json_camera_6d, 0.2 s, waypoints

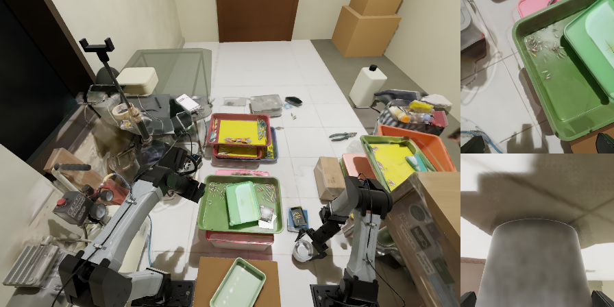R 340 443 904, -56 74 36, 49 65 -58, 92. L -143 131 734, 22 30 93, 89 32 -32, 91. Camera 1041, -3 -65 -76
{"right": {"position": [0.340, 0.443, 0.904], "rotation": [0.667, 0.149, 0.730, 0.489, 0.651, -0.580], "gripper": 0.092}, "left": {"position": [-0.143, 0.131, 0.734], "rotation": [0.395, -0.898, 0.193, 0.892, 0.324, -0.316], "gripper": 0.091}}

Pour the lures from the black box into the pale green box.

{"right": {"position": [0.358, 0.430, 0.900], "rotation": [0.713, 0.098, 0.695, 0.487, 0.644, -0.591], "gripper": 0.092}, "left": {"position": [-0.143, 0.131, 0.734], "rotation": [0.395, -0.898, 0.193, 0.891, 0.324, -0.316], "gripper": 0.092}}
